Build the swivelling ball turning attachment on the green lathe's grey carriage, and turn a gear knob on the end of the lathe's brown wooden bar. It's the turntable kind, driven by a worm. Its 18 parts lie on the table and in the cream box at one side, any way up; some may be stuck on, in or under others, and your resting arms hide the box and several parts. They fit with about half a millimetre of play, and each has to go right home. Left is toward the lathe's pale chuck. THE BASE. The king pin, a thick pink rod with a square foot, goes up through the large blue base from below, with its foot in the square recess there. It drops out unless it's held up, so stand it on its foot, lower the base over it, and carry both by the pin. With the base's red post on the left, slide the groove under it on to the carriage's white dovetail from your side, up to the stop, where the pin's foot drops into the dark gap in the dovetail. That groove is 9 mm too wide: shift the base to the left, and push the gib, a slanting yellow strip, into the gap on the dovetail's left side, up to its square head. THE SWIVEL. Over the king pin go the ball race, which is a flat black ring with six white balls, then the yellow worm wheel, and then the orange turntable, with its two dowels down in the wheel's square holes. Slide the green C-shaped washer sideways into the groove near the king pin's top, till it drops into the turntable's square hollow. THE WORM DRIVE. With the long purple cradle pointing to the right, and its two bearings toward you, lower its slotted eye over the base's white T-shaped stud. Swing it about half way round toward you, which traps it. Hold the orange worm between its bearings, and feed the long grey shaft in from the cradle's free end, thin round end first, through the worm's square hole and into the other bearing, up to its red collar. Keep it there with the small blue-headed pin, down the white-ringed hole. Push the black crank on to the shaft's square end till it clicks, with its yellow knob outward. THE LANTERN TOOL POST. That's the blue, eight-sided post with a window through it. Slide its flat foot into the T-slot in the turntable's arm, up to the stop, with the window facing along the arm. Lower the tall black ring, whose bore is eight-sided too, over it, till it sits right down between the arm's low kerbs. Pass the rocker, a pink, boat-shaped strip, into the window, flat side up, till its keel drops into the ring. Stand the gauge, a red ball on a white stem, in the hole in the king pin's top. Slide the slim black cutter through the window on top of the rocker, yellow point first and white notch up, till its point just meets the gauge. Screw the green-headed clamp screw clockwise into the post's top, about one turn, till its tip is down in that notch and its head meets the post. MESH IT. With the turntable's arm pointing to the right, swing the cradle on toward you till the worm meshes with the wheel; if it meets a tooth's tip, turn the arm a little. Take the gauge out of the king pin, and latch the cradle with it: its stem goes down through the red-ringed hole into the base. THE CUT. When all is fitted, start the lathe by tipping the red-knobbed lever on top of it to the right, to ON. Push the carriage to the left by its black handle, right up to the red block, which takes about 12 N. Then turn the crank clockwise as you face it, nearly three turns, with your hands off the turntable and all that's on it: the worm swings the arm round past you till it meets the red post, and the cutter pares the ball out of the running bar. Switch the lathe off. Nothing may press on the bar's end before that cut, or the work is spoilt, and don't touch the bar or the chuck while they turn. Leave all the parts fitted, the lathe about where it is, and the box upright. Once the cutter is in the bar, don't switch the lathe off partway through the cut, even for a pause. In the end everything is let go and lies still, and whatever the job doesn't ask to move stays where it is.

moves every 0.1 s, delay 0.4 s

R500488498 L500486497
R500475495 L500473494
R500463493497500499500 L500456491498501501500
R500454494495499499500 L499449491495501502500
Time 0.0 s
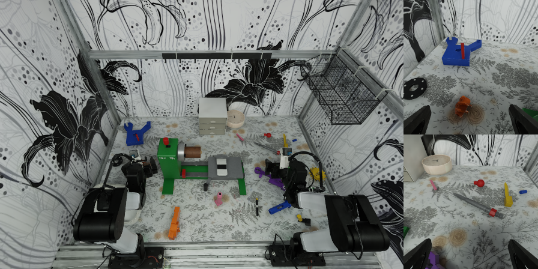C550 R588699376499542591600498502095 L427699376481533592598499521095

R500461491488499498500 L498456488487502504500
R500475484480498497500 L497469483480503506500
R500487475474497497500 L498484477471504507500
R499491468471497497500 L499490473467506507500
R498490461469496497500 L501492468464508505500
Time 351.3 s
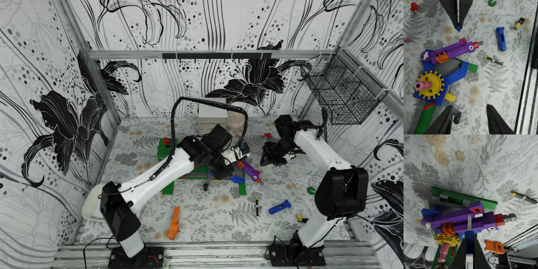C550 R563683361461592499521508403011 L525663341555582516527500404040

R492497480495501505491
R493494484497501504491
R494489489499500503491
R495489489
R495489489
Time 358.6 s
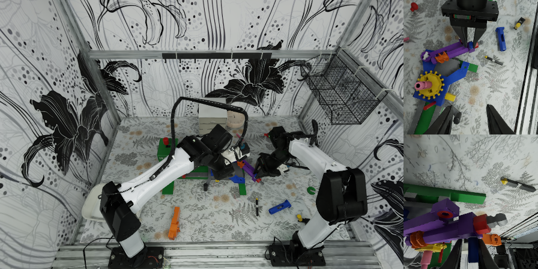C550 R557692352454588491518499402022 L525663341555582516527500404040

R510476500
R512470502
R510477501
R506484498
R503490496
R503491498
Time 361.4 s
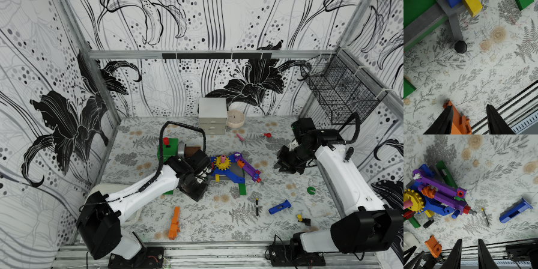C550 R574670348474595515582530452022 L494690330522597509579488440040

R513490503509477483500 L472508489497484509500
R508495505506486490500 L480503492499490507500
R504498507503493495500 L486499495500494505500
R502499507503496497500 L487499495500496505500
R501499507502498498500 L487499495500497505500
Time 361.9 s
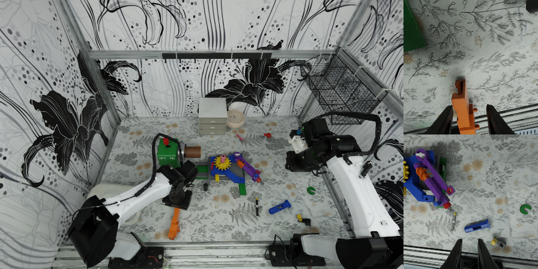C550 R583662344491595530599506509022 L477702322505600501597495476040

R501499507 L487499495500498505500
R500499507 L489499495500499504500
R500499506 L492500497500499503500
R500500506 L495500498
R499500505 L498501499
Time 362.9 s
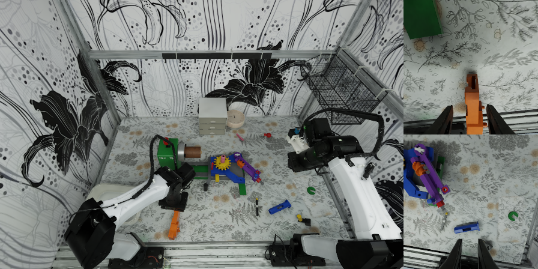C550 R585661346495594532598499519022 L473703321499600501598501482040

hold
L502507501
L503513501501500499500
L504517501
L505516503502500498500
L506511504502500498500
L506510504
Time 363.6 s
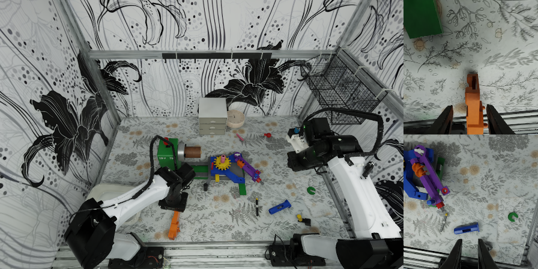C550 R585661346495594533598499519022 L472704321499600501598501483040

L506510504
L505512503
L504513502
L504513502
L504510502
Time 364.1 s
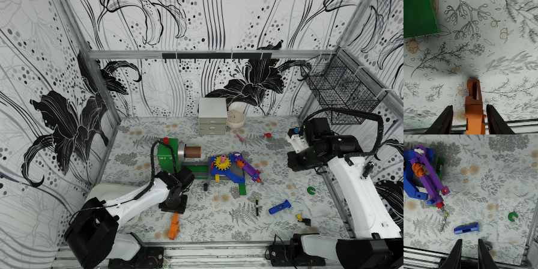C550 R585661346495594533598499519022 L472708321500600502599500484040

L504507502
L504505501
L503504500
L503504500
L502503500
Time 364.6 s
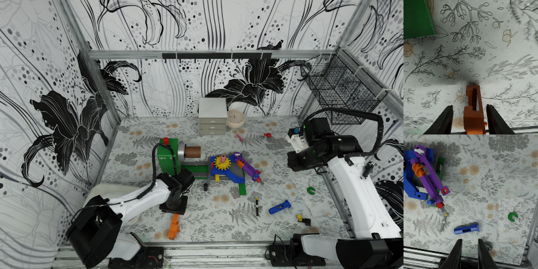C550 R585661346495594533598499519022 L472711321501600503599500484040

L502502500
hold
hold
hold
hold
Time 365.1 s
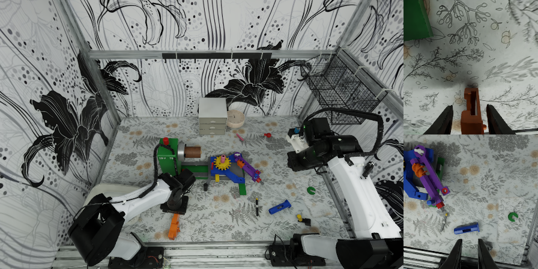C550 R585661346495594533598499519022 L473712321501600502599500483040

L500500500500500500468
L500500500500500500468
L500500500500500500485
L500500500500500500489
L500500500500500500489
L500500500500500500489
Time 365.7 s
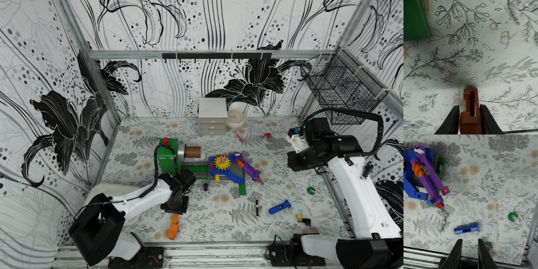C550 R585661346495594533598499519022 L473712321501600502599500483022

L500495500
L500490500
L500475500
L500460500
L501463500
L499473498
L495487494
L494491494
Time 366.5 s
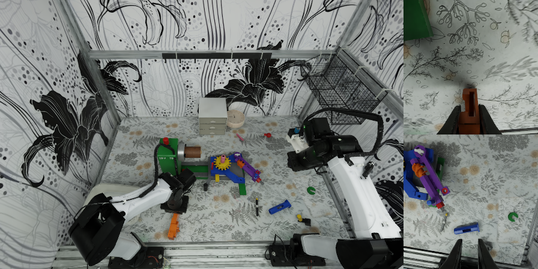C550 R585661346495594533598499519022 L473710321500600502599500483020

L497491497
L498491498
L500491499
L501493501
L501496501
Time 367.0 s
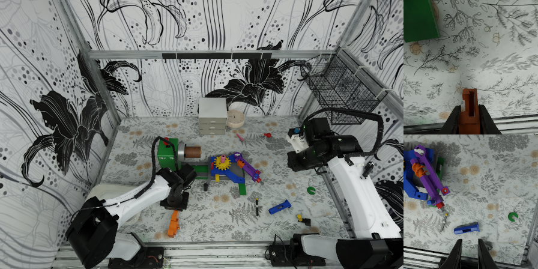C550 R585661346495594533598499519022 L474704322500600502599500484020

hold
hold
hold
hold
L507495503503511497490
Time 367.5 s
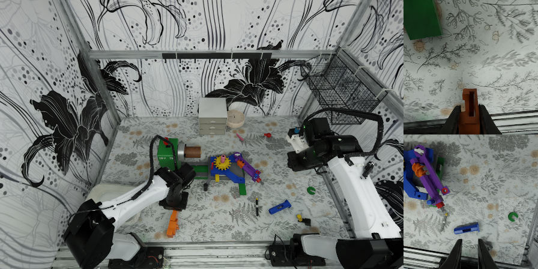C550 R585661346495594533598499519022 L473702321500600502599500484020

L513490506507522495490
L521481510512537492490
L529475513517548491490
L533470514521555491490
L535469515524558492490
L536468515526559493490
L538466515529559494490
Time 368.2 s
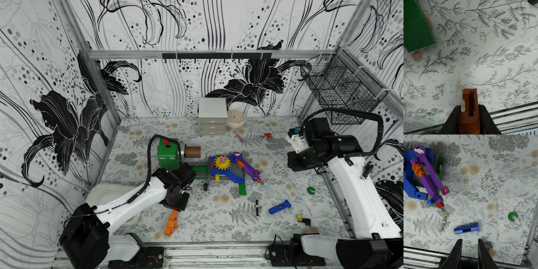C550 R585661346495594533598499519022 L475699322505600508593498463020

L540464515532559495490
L543461514534558495490
R484499503500498505500 L544458514537557495490
R468497507500495509500 L546456515539557495490
R445495509499492514500 L547453515542555495490
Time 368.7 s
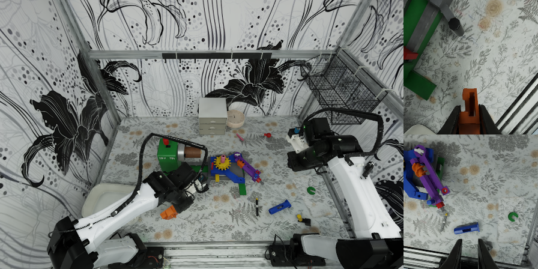C550 R585661346495594533598499519022 L484689323524595522547509412020

R427490511499490519500 L548450514544554494490
R417485510498489522540 L546449513544549494490
R414482508496489524540 L544448512544545493490
R412482505493489525529 L539451511539537492490
R411482502491489524509 L535453510536531492490
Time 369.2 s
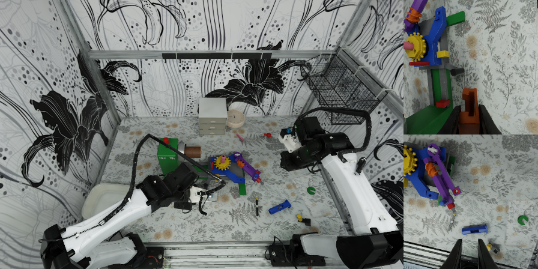C550 R575662347488595528597505525022 L493679325543585531483541411020

R411484499489489524505 L529460509527521491490
R410484497487488523500 L524465509520513490490
R415486494486488521500 L521469509514508489490
R419487492485488520500 L519471509512505489490
R431489489486489517500 L519471509511504489490
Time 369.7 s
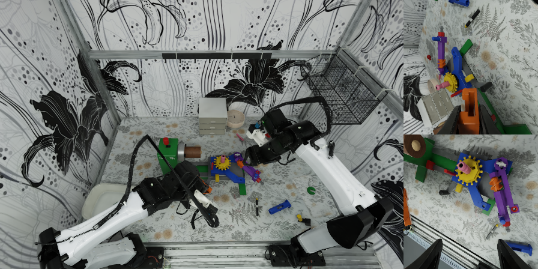C550 R547660349464592517589528537069 L501672326557575534448565444020

R440490488488491515500 L518471510510503488490
R461490490492494511500 L518473509509502489490
R477489493495496509500 L516475508508501490490
R489489497498498507500 L513480507506501492490
R492490499500498506500 L509486507505500494490
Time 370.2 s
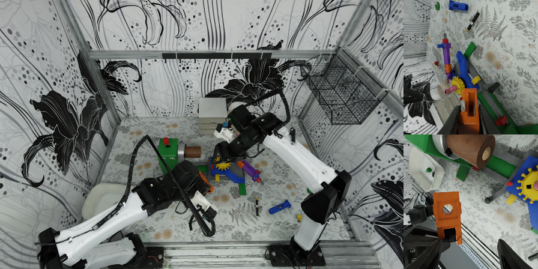C550 R514659348445583492574553542069 L502670326560572535442569456020

R493492499500498505500 L505492506503499496490
R494492500500499504500 L503496504502499497490
R494493501501499504500 L501499502
R496495501
R498499501 L498503501
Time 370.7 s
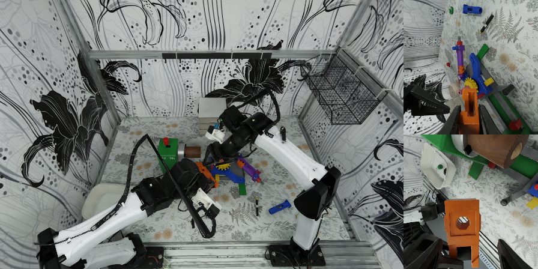C550 R508658346441580486570559541069 L506664327566565537447575462020

L498504500
L498504500
L498504500
L498504500
L498504499
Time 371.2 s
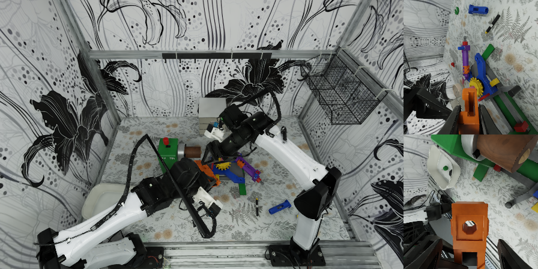C550 R506656346438577485567562542069 L507662328568562539449578464020

L498504499
L498505499
L499504500
L499503500
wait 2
R495508498
R491513497
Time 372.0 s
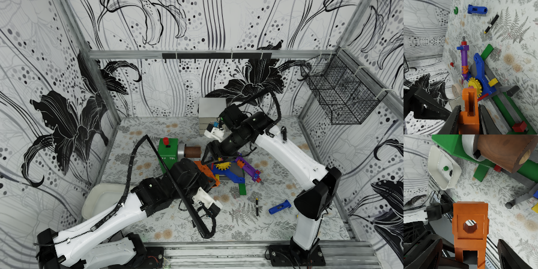C550 R506656346438577486567562542069 L507663328568562539449578463020

R488516496501500500500
R488511496
R490505499504501501500
R493500501504501501500
R494500501504501501500
R495501500503501501500
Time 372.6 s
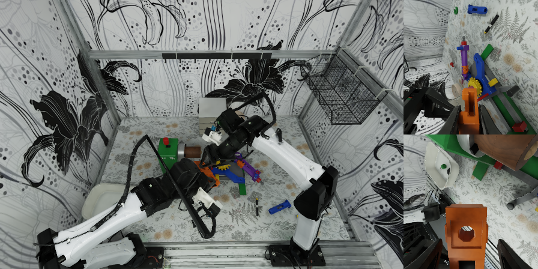C550 R504661344439577483567562541069 L507663328568562539449578463020

R494503499
R494502498
R496499499
R498498499
R500497500
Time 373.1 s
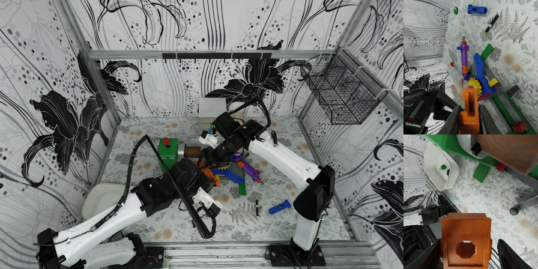C550 R501664344438577484566562542069 L507663328568563539449578463020

R501497500
R501497499
R501497499
R501497499
R501496499
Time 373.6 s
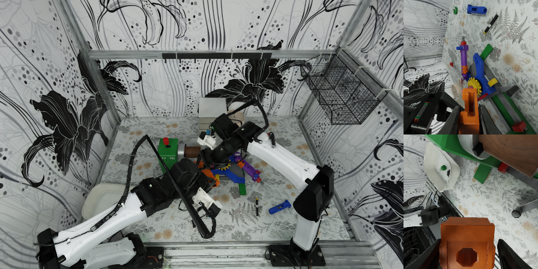C550 R499665344437576484566562542069 L507663328568563539449578463020

R501495499
R501495499
R501495499
R500496499
hold
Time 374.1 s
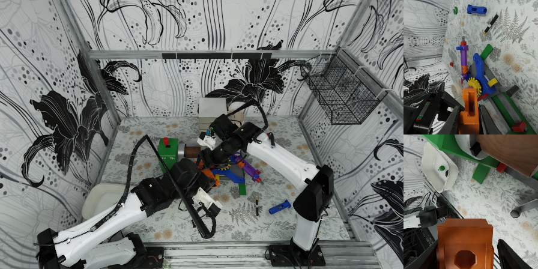C550 R499666344438577485567561542069 L507663328568563539449578463020

hold
hold
R500501500500500500470
R500501500500500500470
R500501500500500499483
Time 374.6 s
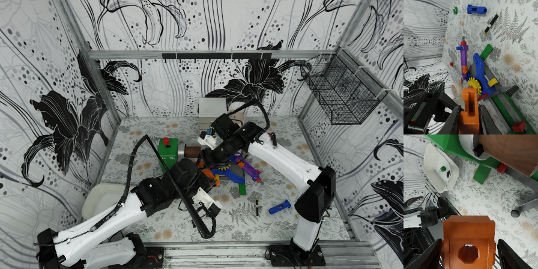C550 R500664344438577486566561543069 L507663328568563539449578463020

R500501500500500499483
R500501500500500500483
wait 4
L500500500500500500514
L500500500500500500511
L500500500500500500509
R498496500 L499502498
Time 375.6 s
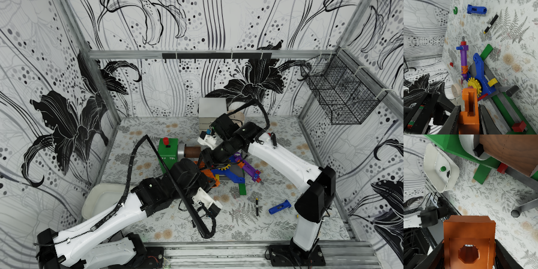C550 R500664344438577486566561543056 L507663328568563539449578463020

R498496500 L499502499
R498496500 L499502499
R498496500 L493497495
R498496500 L488491491
R498496500 L482486488
R498496500 L479483486
R498496500 L484488490
R499496501 L490494493
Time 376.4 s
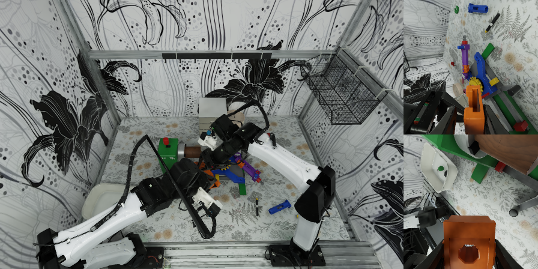C550 R500666344439578487568560542056 L507662328568562540449578464031

R499496501 L495503495497501503500
R499496501 L496507496496501504500
R499497500 L496506496496501503500
L497505497497501502500
L499504497497501502500
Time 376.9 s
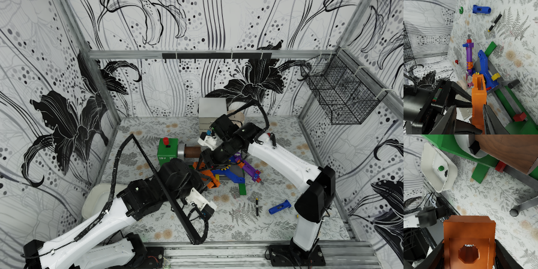C550 R500665344439578486568561542056 L502656326569560541451580466031

L500503497
L500501498
hold
hold
hold
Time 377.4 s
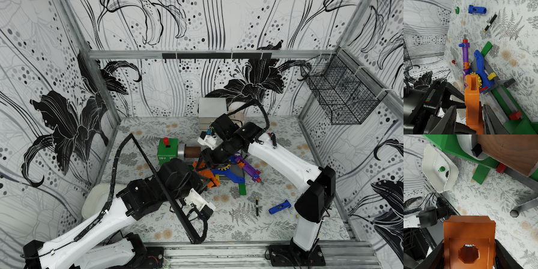C550 R500665344438578487567561543056 L501657325567562540449578464031

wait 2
L501498489498495498500
L502497478495490496500
R510497515507501494490 L499496468491481490500
R520493530514501488490 L493495467488473485500
R535497548523500479490 L486501481483464479500
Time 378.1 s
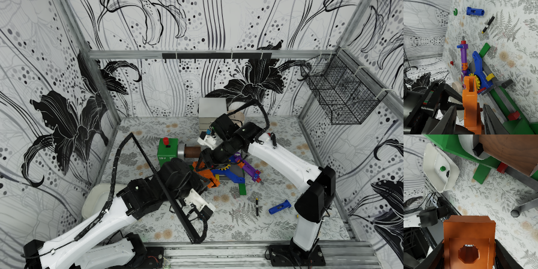C550 R500665344438577486567561543056 L501658324567564538448577463031

R551509561527500470490 L482511495479458475500
R558531559524500465490 L482520511475454471500
R557544552519499463490 L485520518475453466500
R547546538513498467490 L490519524474454460500
R538540531511498472490 L493518527474456457500
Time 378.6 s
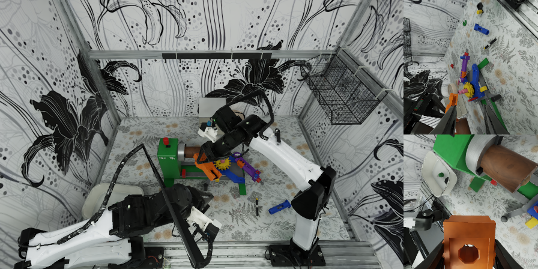C550 R502657351441581498568550553056 L503655309571558541467578447031

R530531524509499479490 L496521535473458455500
R526526520507500482490 L498523541473460453500
R523527518505501485490 L497525552476465455500
R520526518505501487490 L499524555480472458500
R517530515503502489490 L499517550486481463500
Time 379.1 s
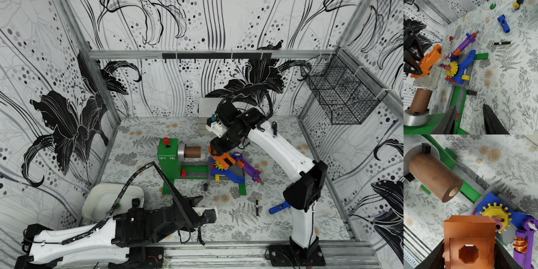C550 R516666366468593516576515563056 L499667312564551558525557422031

R515529512502503491490 L501512541491489469500
R513522511502503493490 L505500522497496477500
R512515510503503494490 L508490509501500483500
R512509510503503494490 L509488500502502488500
R512508509503503494490 L505495499502501493500
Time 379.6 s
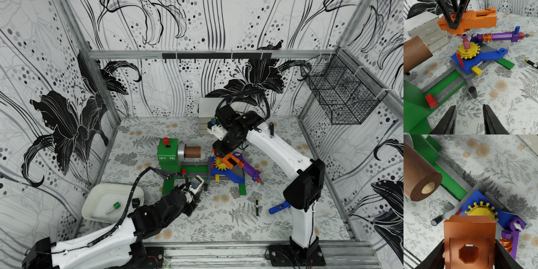C550 R520673369477595519575505566056 L494681333554544572574515435031

R513507508502504494490 L501500499501500496500
R512507507502504494490 L500502499
R511507506501503495490 L498502500
R508506504501503496490
R505504502
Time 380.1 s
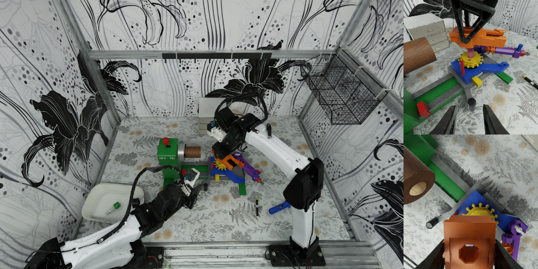C550 R520676370478596519574504567056 L496680337559536572577502436031

R502503501
hold
hold
hold
hold
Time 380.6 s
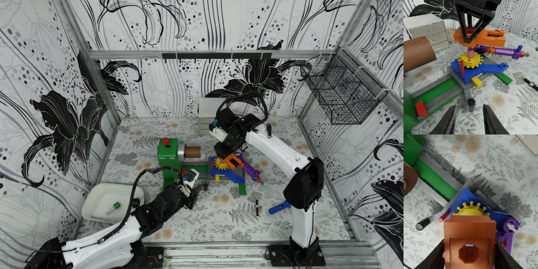C550 R523677372483596522576499565056 L496680337560535572577501436031

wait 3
R500503500
R501506501
R501506501
R501503501
hold
R500498502
R501498501
R501498501
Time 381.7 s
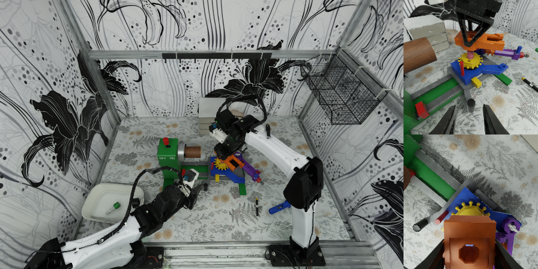C550 R524679372484596521576499565056 L496680337560535572577501436031

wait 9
R500502500
R500504500
R500507500500499499490
R500509499
R500510499
R500512499
R500509499
